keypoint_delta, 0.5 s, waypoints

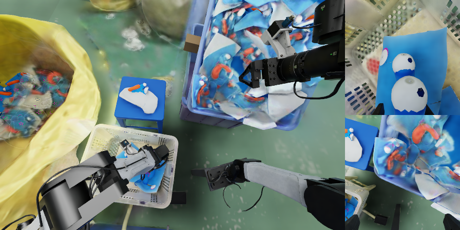R 294 309 266, -12 89 45, 97 0 26, 95. L -108 729 43, -42 90 10, 70 26 66, 40. Camera 1194, 11 92 38, 99 -12 0

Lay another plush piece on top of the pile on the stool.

R500500500 L504486500476492474532513527
